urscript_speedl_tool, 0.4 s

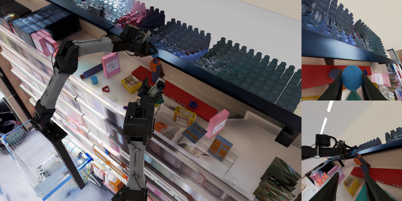R 5 807 823, 13 -18 98, 86 51 -2, 58. L 16 807 1047, 81 50 29, 58 -62 -53, 38. Camera 1023, 0 75 66, 100 0 0

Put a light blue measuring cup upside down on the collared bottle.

speedl(in_tool([0.000, 0.000, 0.000, 0.00, 0.00, 0.00]), a=5) # right
rq_move(95) # right
speedl(in_tool([0.000, 0.006, -0.004, 0.00, 0.01, 0.09]), a=5) # left
rq_move(164) # left
